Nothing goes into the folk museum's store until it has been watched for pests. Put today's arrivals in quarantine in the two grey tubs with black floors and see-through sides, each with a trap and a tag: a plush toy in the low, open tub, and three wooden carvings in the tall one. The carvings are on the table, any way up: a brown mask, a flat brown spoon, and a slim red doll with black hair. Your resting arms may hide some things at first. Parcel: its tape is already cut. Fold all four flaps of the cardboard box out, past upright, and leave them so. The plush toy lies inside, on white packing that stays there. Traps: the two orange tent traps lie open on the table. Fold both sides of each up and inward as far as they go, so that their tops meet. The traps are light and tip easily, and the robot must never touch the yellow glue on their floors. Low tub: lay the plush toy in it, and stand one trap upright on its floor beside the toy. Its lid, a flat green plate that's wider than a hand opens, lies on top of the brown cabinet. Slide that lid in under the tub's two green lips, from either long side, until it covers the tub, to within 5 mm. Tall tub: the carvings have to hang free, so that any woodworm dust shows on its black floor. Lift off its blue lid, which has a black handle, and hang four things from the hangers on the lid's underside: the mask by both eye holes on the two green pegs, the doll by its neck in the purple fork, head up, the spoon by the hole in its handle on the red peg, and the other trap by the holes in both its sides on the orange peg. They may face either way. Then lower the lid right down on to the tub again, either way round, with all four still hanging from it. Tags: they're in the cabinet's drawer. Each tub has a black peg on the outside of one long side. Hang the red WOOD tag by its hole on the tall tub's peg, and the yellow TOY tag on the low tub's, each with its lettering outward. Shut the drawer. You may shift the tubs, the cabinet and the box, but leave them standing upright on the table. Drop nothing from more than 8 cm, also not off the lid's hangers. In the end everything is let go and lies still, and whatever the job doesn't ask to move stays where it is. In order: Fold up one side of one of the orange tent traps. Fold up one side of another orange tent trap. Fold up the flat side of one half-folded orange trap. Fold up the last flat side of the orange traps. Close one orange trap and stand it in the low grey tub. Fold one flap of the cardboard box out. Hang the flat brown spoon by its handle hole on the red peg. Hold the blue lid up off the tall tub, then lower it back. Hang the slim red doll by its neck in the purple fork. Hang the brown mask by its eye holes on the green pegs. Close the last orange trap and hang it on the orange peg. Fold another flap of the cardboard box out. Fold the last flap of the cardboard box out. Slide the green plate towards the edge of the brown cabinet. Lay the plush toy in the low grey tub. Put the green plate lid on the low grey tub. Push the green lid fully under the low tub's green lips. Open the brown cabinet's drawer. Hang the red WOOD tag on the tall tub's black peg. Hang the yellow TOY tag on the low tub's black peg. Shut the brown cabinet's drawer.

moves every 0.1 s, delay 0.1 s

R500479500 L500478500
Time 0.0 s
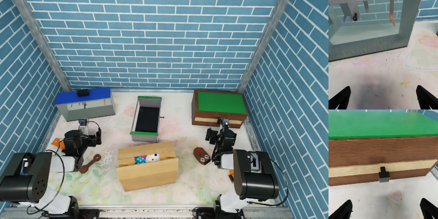C549 R579698387519541589598497480094 L410698382498541591600504500094

R499457500 L500456500
R492446488495498500500 L503445494494499499500
R485448475489496501500 L506445490489499499500
R481475460479496502500 L508469477480499498500
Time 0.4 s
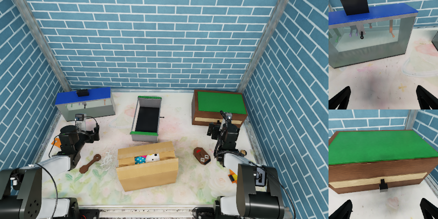C549 R578678386519537591598498481094 L411681383499539592600504499094

R479499453472495502500 L508492465473498498500
R482513454471496502500 L505504462472497498500
R484512453472496502500 L505499458473497498500
R484504452474496503500 L504490456476497499500
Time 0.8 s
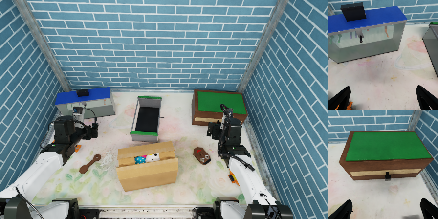C549 R572673376514553584599496486094 L414676376500555583600502498094

R484496453477496503500 L504484455479497499500
R484492452479496504500 L503483452480497500500
R484493451479496504500 L502485449480497500500
R484494450478497504500 L501486448480497500500
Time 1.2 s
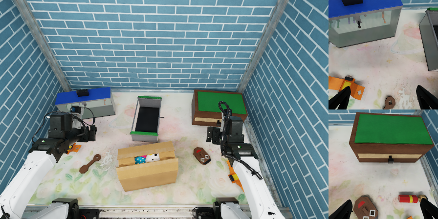C549 R568668363510568572600495492094 L417670363501571570600500499094

R483492450478496504500 L500485447480497501500
R484492450478496505500 L500484447481497501500
R486493452479497505500 L499485449482498501500
R489498461482498504500 L498490459486497501500
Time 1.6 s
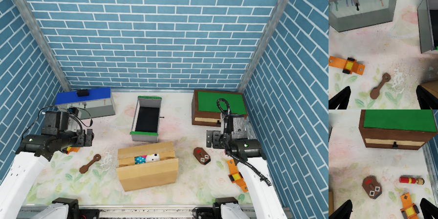C549 R564663353506578563600496496094 L418664352501580560600499499094

R490501465484498504500 L497492464487497501500
R492502469485498503500 L498493468489498502500
R492499472487499503500 L497491471490498502500
R492498476489499503500 L497491475492498502500
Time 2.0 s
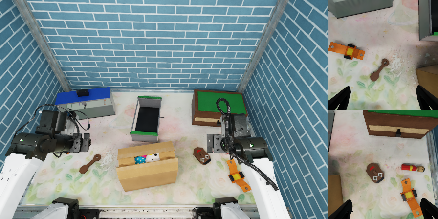C549 R562660345503584554600497499094 L419661343502586551600499499094

R493500479490499503500 L496493478493498502500
R494501482491499503500 L497494481494498502500
R494501484492499503500 L497494483495498501500
R494500485492499503500 L497493485495498501500
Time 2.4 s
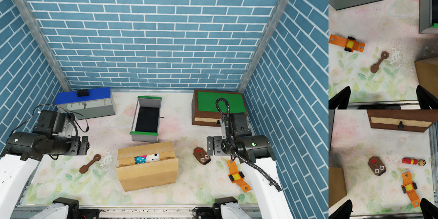C549 R561659340502588548600498500094 L419660338501589545600499499094

R494500485492499503500 L497493486496499501500
R494499486493499502500 L497493486496499501500
R495501488494499502500 L497495489497499501500
R496502491495500502500 L498496491497499501500
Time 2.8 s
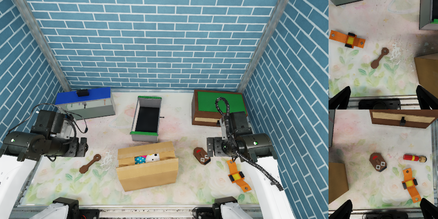C549 R560657338501589545600499501094 L419658335501590543600499500094

R497503492496500502500 L498497494
R497502494496500502500 L498496495
R497502494497500502500 L499496496
R497502494497500502500 L499496496
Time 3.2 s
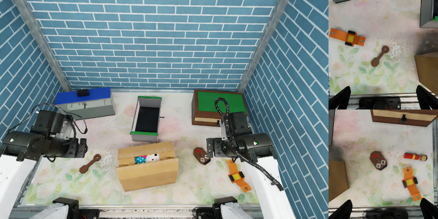C549 R560658337500590543600499501094 L418658334501591541600499500094

R497501495497500502500 L499497497
R498501497 L498499497
R498500498 L498500499
hold
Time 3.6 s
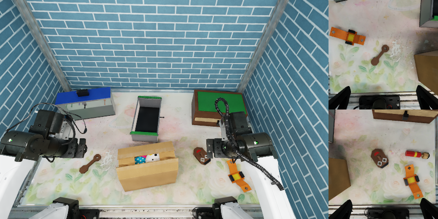C549 R559658336499591541600501501094 L418657333501591541600499500094

hold
hold
hold
hold
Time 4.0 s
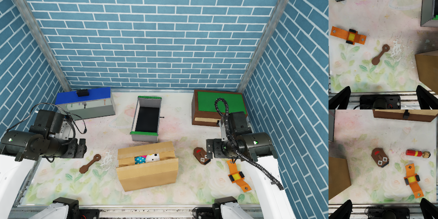C549 R559658336499591541600501501094 L418658333500591540600500501094

R497511511496495498500 L496505509500492501500
R494522520492490496500 L491511519500484501500
R494522520492490496500 L492510518500485501500
R493527524492487496494 L490515522501482501500
R493531524492485496494 L488519524501479501500
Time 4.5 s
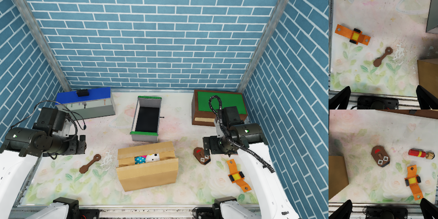C549 R557664341499595530600498508092 L416660338494592539599501513094

R494525519494487497500 L489517519501482501500
R493530520493486497500 L488518520501480501474
R493533521492484497500 L486520521502478501474
R494530517493486497500 L488519517501481501486
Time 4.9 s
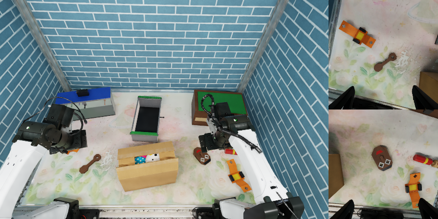C549 R556671347499597523598497518089 L414664343487592537596502529075

R494535517492484497500 L486521518501480502500
R494537516492483498500 L485522518502478502500
R495532514493485498500 L486521515502480502500
R495537513492484498500 L485523515502479502500
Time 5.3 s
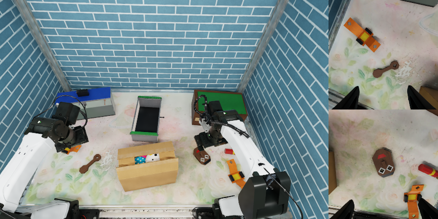C549 R554681353500599514595496531089 L411669348479592534589503546068

R495539513492483499500 L484523515503478503500
R495536510492484499500 L485522513502480503500
R495540509492483499500 L484525512502479503500
R496541509492482499500 L483525511503478503500
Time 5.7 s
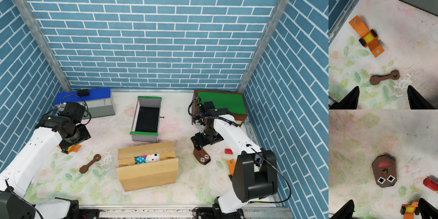C549 R552692358500600506590497543089 L408675353472591531579503562068

R496537507492483499500 L484523509502480503500
R498527502494488500500 L482527509503478504500
R499513498497492500500 L481531509503475504500
R500505495499495501500 L479534507504474505500
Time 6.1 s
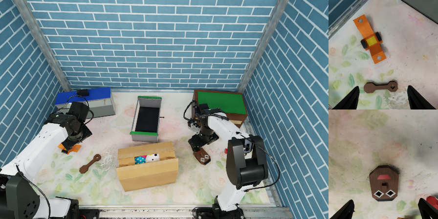C549 R551701361501600500584499554089 L405681357465590527565503576068

R500504493498496500500 L480532505504476505500
R500504492497497500500 L482527503504479505500
R501504491497497500500 L486517501503485504500
R501504491497498500500 L487516499502487504500
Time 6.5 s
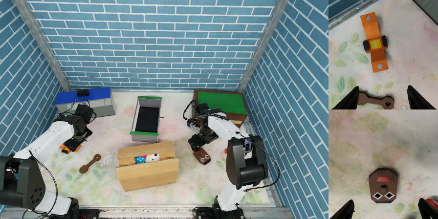C549 R551701362500600501583499556089 L401690361457587522546501589068

R501503492497499500500 L488516496501489504500
R500500496 L488517494500489504500
R500499498 L488517493499490504500
L488516493499491504500
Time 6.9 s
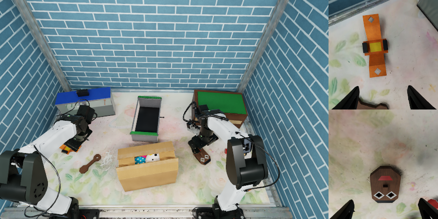C549 R551702360500600499582500557089 L400692362454586521539498592068

L488516493498491504500
L489516492498491504500
L490514491497493504500
L491511491497495503500
